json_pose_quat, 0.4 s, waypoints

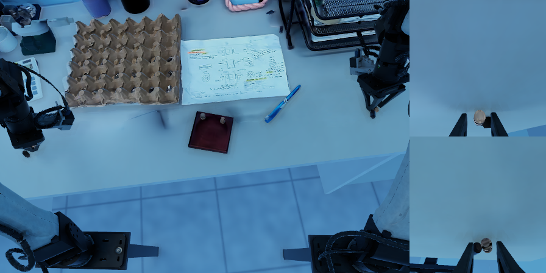R 362 -409 18, -34 -12 -93, 34 -94 0, 27. L 257 491 17, -18 30 -94, -86 -51 0, 26. Camera -2 -11 687, 38 6 -92, 2 -100 -6
{"right": {"position": [0.362, -0.409, 0.018], "rotation": [0.029, 0.969, 0.168, -0.178], "gripper": 0.027}, "left": {"position": [0.257, 0.491, 0.017], "rotation": [0.086, -0.856, 0.487, 0.152], "gripper": 0.026}}

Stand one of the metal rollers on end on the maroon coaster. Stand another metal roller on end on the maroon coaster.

{"right": {"position": [0.367, -0.410, 0.013], "rotation": [0.034, 0.970, 0.168, -0.170]}, "left": {"position": [0.257, 0.491, 0.013], "rotation": [0.090, -0.855, 0.488, 0.151]}}
